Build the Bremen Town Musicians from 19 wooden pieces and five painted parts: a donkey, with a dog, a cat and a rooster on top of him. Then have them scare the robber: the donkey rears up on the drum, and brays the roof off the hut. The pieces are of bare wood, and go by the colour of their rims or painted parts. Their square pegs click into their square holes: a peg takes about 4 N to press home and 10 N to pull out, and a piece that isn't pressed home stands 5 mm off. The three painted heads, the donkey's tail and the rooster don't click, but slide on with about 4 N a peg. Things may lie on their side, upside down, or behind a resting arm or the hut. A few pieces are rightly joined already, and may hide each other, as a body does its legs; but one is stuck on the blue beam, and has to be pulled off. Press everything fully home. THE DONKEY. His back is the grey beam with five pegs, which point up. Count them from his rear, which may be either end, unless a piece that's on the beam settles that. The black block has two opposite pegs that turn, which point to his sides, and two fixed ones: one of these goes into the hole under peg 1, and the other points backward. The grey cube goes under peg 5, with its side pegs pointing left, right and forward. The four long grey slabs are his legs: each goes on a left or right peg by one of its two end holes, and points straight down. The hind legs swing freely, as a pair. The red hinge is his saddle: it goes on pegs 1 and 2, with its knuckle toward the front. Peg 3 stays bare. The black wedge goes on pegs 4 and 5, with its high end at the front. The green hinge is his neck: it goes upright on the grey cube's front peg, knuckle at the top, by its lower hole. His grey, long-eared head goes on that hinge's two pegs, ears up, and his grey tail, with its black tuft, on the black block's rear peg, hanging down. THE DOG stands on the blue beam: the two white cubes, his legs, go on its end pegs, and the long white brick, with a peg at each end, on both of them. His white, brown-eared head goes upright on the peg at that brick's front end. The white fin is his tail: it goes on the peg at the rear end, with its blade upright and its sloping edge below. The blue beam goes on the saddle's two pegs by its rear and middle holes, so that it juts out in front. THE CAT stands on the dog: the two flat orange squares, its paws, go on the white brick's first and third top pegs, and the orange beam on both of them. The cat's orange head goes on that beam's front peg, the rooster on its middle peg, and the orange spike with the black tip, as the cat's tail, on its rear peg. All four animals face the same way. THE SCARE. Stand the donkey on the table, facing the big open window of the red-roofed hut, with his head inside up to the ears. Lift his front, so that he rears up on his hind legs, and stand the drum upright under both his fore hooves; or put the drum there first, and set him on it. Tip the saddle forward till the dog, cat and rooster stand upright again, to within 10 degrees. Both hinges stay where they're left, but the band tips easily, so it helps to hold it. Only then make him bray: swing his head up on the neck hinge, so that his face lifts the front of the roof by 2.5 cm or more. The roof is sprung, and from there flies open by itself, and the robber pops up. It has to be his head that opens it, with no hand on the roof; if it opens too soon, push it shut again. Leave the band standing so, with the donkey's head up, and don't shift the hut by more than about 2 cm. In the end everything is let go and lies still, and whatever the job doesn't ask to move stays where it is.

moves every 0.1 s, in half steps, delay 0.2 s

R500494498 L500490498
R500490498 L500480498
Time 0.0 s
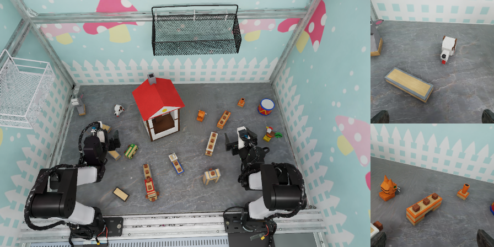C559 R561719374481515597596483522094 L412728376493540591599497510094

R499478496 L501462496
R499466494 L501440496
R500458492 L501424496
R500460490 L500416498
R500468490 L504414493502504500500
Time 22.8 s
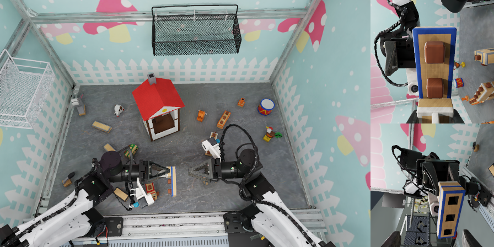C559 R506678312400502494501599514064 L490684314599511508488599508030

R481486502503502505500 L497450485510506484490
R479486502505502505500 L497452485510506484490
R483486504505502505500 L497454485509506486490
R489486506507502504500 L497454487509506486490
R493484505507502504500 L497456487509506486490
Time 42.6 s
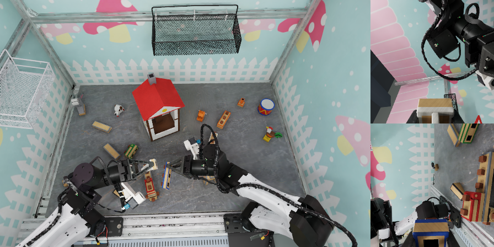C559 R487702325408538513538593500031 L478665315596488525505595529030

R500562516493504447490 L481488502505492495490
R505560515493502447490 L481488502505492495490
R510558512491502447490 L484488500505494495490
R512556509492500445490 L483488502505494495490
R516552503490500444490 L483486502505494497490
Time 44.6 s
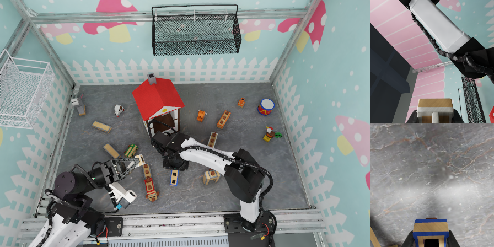C559 R494732335496600505599505490031 L470656314592477533508590542030

R519534480493504486490 L497498497
R516534481494504489490 L498498498
R514528481494504489490 L499498496
R514522481494504490490 L497496497
R513518480494504490490 L497496497
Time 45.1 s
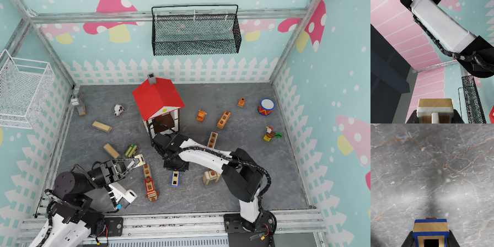C559 R495735335498600505599503490031 L470656314592477533508590542030

R514516481494504490490 L498496498
R515514479492504488490 L499498496
R515514479492504488490 L498498498
R517514479492504488490 L497498497
R517514479492504488490 L497498497
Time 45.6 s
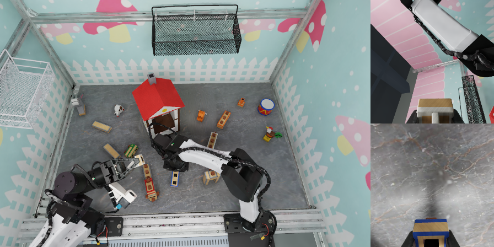C559 R495736335497600506599503490031 L470656314592477533508590543030

R517512479492504488490 L498498498
R517512479492504488490 L498498498
R516512481494504489490 L498498498
R517512479492504488490 L498498498
R517512479492504488490 L498498498
R515512479492504490490 L498498498
R515512479492504490490 L498498498
R515512479492504490490 L498498498
R515512479492504488490 L498498498
R515512479492504488490
R514512481494502490490
R514508485495502493490
R513506487495502493490
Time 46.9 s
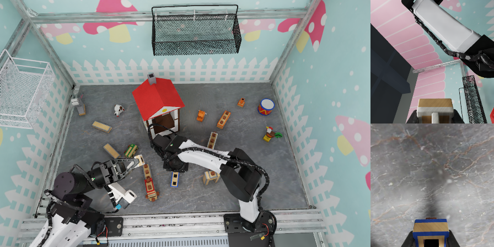C559 R494737335498600505599502489031 L469655313592477532508590543030

R513506487495502493490
R514506485495502493490
R513506487495502493490
R516506485494502490490
R516504485494502490490
R513504487495502493490
R511504488495502493490
R511504488495502493490
R513506487495502493490
R511504488495502493490
R511504486495502493490
R513504487495502493490
R511504488495502493490
R511504488495502493490
R511504488495502493490
R511504486495502493490
R511504488495502493490
R511504488495502493490
R508504490497502495490
R508504490497502495490
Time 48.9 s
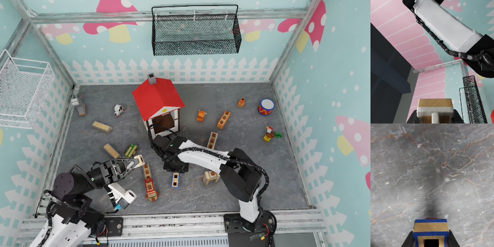C559 R495737334499600504599501489031 L469655313592476532508590543030

R508504490497502495490
R508504492497502495490
R508504490497500495490
R508504490497500495490
R508504492497500495490
R508504490497500495490
R508504490497500495490
R508504492497500495490
R508504490497500495490
R508504490497500495490
R508504490497500495490
R508512492497500495490
R508518490497500495490
R508524492497500495490
R506526493
R503524495
R503522497
R503522495
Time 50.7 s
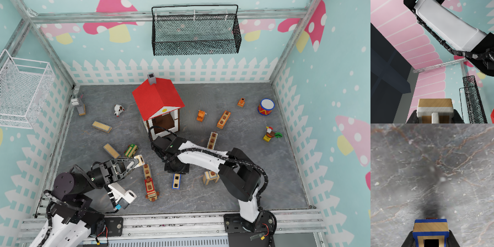C559 R496740333501600503599499489031 L469655313592476532508590543030

R503520497
R503518495
R503516495
R503516495
R503516495
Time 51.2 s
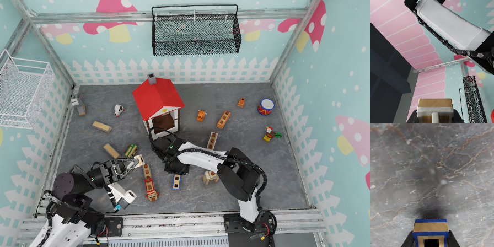C559 R496741333501600503599499489031 L469655313592476532508590543030

R503516495
R503516497
R503516497
R503516495
R503516497
R486494507505500505490
R469472518511500515490
R469472518509502514490
R470474516509502514490
R472474516509500514533
R479474512508500512533
R479476512508500510527
R486476507505500507500
R489476506505500507500
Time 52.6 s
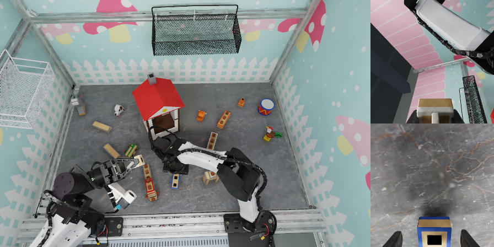C559 R494741334498600505599503489061 L469655313592476532508590543030

R490476506505502507500
R490476506505502507500
R490470506505502505500
R491464504503500505500
R493448503503500505500
R493436503503500505500
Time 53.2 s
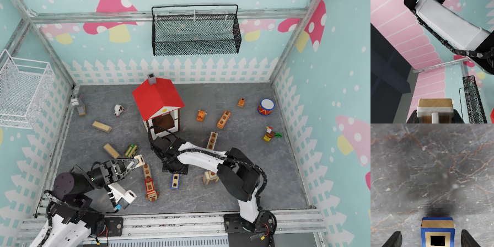C559 R493741335497600506599504489062 L469655313592476532508590543030

R498426500503500505500
R501418496503500505500
R508434492502500502500
R510454490500500500500
R517474487497500495500
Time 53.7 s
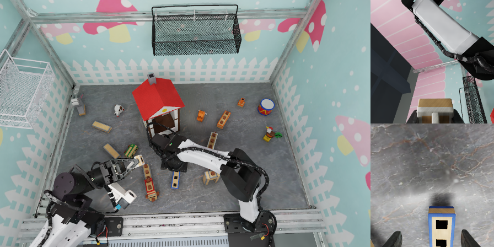C559 R492734335496600506599505489062 L469655313592476532508590543030

R517482489497500495500
R515484489495500495500
R514488491497500495500
R511486494
R507486495
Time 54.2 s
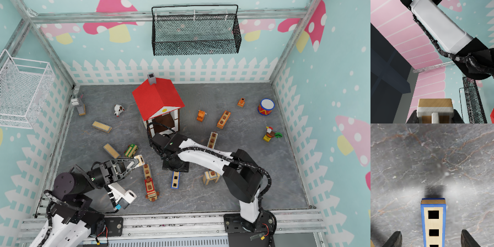C559 R495733333500600504599501489062 L469655313592476532508590543030

R505486497
R505486497
R505486497
R504486499
R504486499
R504486499
R518484510
R530480521500502498500
R551474540503506497500
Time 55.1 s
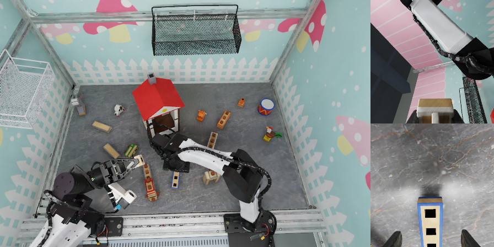C559 R495733333500600504599500489062 L469655313592476532508590543030

R566468553505506497500
R559468548507504497500
R559462548511502498500
R563460547511502498500
R570460552511504498500
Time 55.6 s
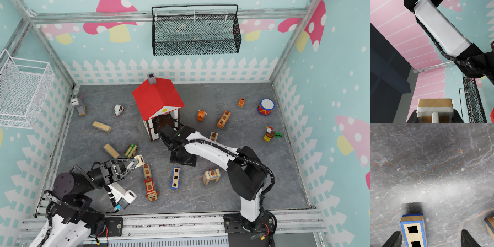C559 R504731341503600504599498483062 L469655313592476532508590543030

R579458558513506497500
R579458558513506497500
R576458554515504495500
R576456554515506497500
R574456553517506498500
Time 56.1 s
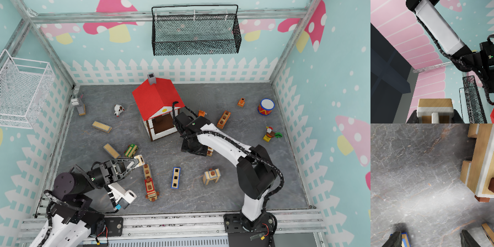C559 R517726353505599511597498477062 L469655313592476532508590543030

R569458548517506498500
R553462538517504498500
R542472534515502499500
R534482532515502499500
R532488532512502501500
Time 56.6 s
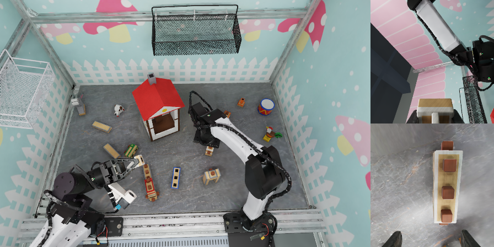C559 R529722360508598516596497471062 L469655313592476532508590543030

R529490527512502501500
R523488524512502501500
R520488521512502501500
R516490520510500500500
R513494517510500500500
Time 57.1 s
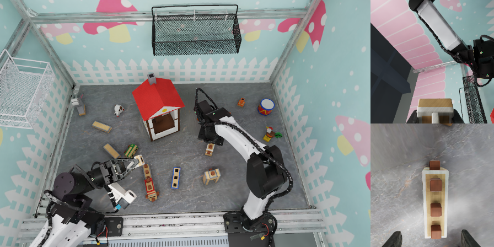C559 R534723364509598519595497469062 L469655313592476532508590543030

R511498515508500502500
R510498512508500502500
R508492512508500502500
R508490512508500502500
R506488510506500501500
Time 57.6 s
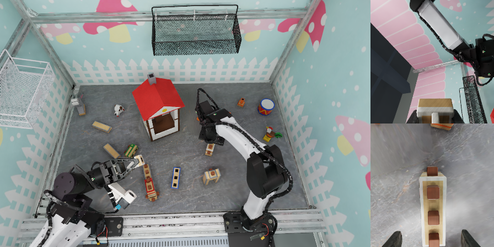C559 R535724365509598520595497469062 L469655313592476532508590543030

R506488510506500501500
R507488508
R508488508
R508488508
R507488508
R507488508
R507488508
R507488508
R507488508
R507488508
R505488505
R503490503
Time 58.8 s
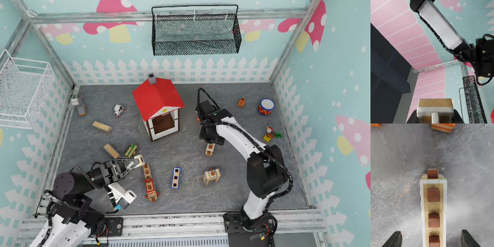C559 R535724366509597521595498468062 L469655313592476532508590543030

R502496502
hold
hold
hold
hold
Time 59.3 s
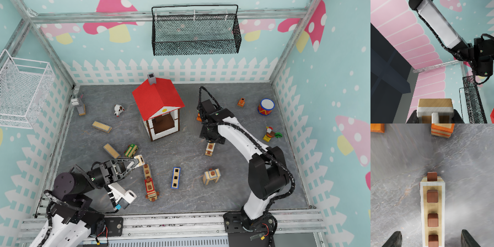C559 R535723366508597523595499469062 L469655313592476532508590543030

R501528504498500502500
R500552508495500503500
R503564513
R500568518495500505500
R494568519497498505500
R492566517497498505500
R490562516
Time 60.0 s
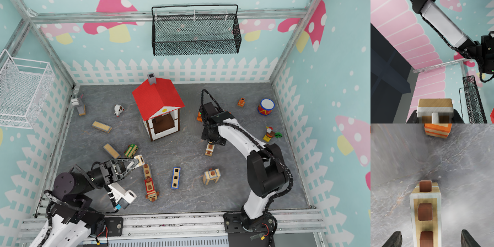C559 R538730368509597522595499468062 L469655313592476532508590543030

R490556516
R489544512
R490540508
R491538504
R493540503495498503500
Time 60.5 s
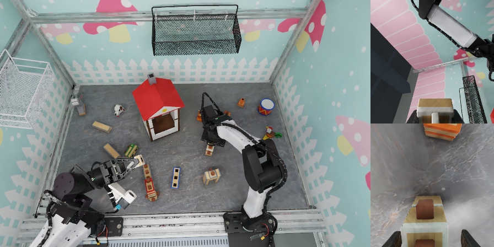C559 R538738371508597523595500468062 L469655313592476532508590543030

R494540501493498503500
R494540501493500503500
R495526503496500501500
R498516502498500500500
R498512502
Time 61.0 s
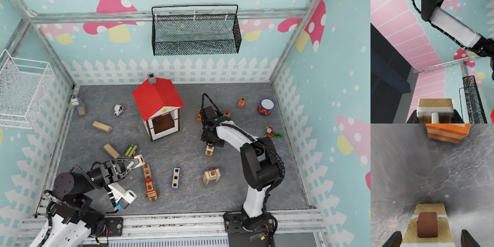C559 R538741372508597524595500468062 L469655313592476532508590543030

R498512500
R498514500
R498514498
R498512500
R498514498
R498514498
R498514498
R498514498
R498514498
R498514498
R498512498
R498508498
hold
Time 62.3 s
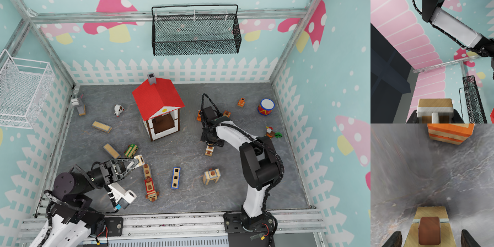C559 R538742372508597524595500468062 L469655313592476532508590543030

hold
hold
R498500500500500502460
R500500500500500502460
R498500500500500502460
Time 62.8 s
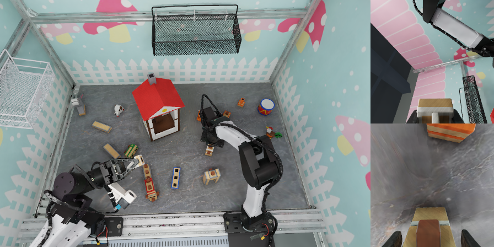C559 R538743372508597523595500468044 L469655313592476532508590543030

R498500500500500502469
R498500500500500502470
R498500500500500502470
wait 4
R500492500
R500482500
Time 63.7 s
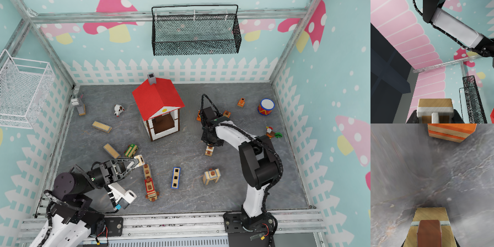C559 R538743372508597523595500468031 L469655313592476532508590543030

R500464500
R500446500
R501418504504506509490 L513488513489500495490
R502394509511510517490 L529478527479498491490
R503402507511510517490 L529476529477498491490
R503394507515514526490 L537462539472492488490
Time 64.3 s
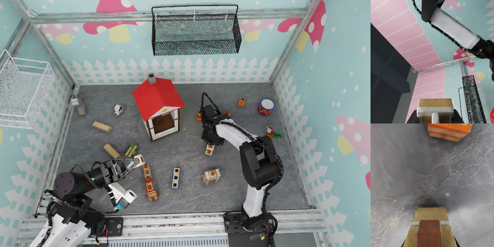C559 R538739372507598521595500468031 L470656314592477533508591541030

R501394504517518532490 L539454545467488484490
R500416502512516527490 L531456535474490486490
R500406502517516532490 L540466543468486485490
R498400500519516537490 L547472547464484486490
R498414500516514530490 L537466535472488486490
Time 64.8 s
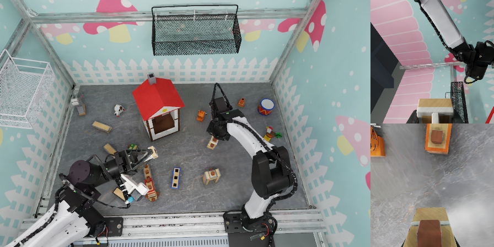C559 R540725373496596528590516460031 L480653320591481537511597523030

R500404498519514533490 L545470538470484485490
R497402493519514535490 L550476542467480484490
R497416495518510531490 L543466528475484484490
R500406492519510533490 L549470529473482484490
R501402488521510535490 L553474528471478483490
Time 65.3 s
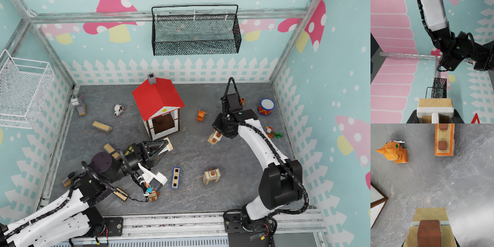C559 R542710373481591538581536453031 L494655327588489546513599500030

R499412487519508533490 L552472526475480484490
R500406482521508533490 L557480519473480484490
R499406477521506535490 L557484521473476484490
R496414479519506533490 L555482518475476482490
R497408475521506533490 L561486509475476482490
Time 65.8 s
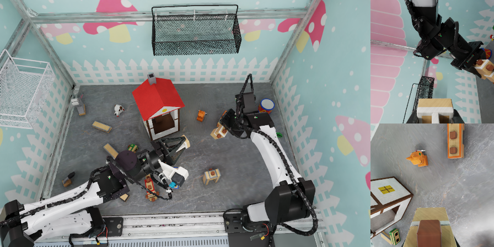C559 R544698371470583547571552453031 L505656331583495556515598486030

R496406471523504534490 L562488505476472480490
R496408471523502534490 L563484502476472478490
R497406467525502534490 L564490498478470479490
R493408466526500532490 L558490496480468477490
R493416468524500530490 L552490495482470478490
